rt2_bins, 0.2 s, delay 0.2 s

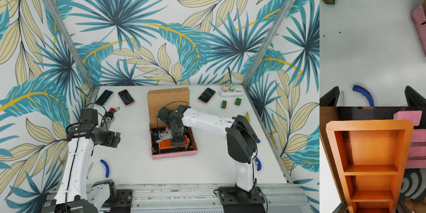R 248 -15 86, 0 0 -100, 100 9 0, 57. L 232 311 172, 41 -11 -91, -25 -97 1, 91. Camera -128 65 859, 62 0 -78, -2 -100 -2

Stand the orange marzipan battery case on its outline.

0 127 127 115 128 128 127 118 128 128 128 128 128 128 6
